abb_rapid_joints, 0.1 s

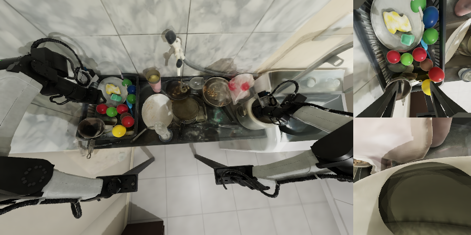R joints -39 120 71 -26 -29 -51, 374 -505 70, 48 24 -84, 30 -95 -10, 22. L joints 10 114 102 -70 3 19, 410 370 210, 15 -2 -99, -17 -99 0, 63. Camera 172 10 666, 27 -5 -96, -6 -100 3
T_ROB_R: MoveAbsJ [-38.9,119.6,70.9,-26.4,-29.5,-50.9], vmax, fine, tool0;
T_ROB_R: g_MoveTo 22.4;
T_ROB_L: MoveAbsJ [9.7,113.8,102.5,-70.2,3.0,19.0], vmax, fine, tool0;
T_ROB_L: g_MoveTo 62.6;

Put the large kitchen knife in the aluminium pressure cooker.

T_ROB_R: MoveAbsJ [-40.6,113.4,74.4,-36.9,-29.7,-53.0], vmax, fine, tool0;
T_ROB_R: g_MoveTo 21.9;
T_ROB_L: g_MoveTo 63.3;
